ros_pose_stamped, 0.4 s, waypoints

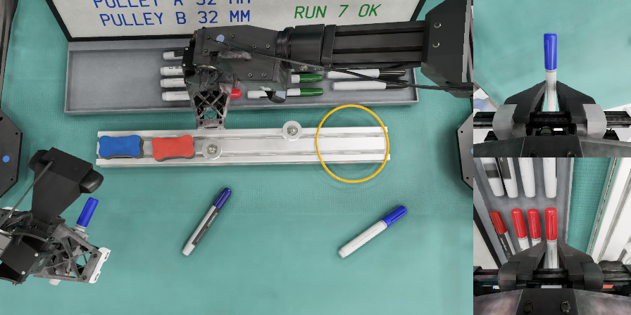R 113 54 33, 11 8 -99, -99 -4 -11, 13. L -142 254 81, 1 2 -100, -39 -92 -2, 13. Camera -130 1 681, 20 0 -98, 0 -100 -1
right_pose: {position: {x: 0.1134, y: 0.0536, z: 0.0334}, orientation: {x: -0.721, y: 0.690, z: -0.011, w: 0.066}}
right_gripper: {position: 0.0130}
left_pose: {position: {x: -0.1424, y: 0.2543, z: 0.0805}, orientation: {x: -0.980, y: 0.198, z: -0.001, w: 0.009}}
left_gripper: {position: 0.0130}

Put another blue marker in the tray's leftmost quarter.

right_pose: {position: {x: 0.1195, y: 0.0522, z: 0.0145}, orientation: {x: -0.715, y: 0.696, z: -0.013, w: 0.065}}
right_gripper: {position: 0.0000}
left_pose: {position: {x: -0.1423, y: 0.2544, z: 0.0803}, orientation: {x: -0.980, y: 0.198, z: -0.001, w: 0.009}}
left_gripper: {position: 0.0000}
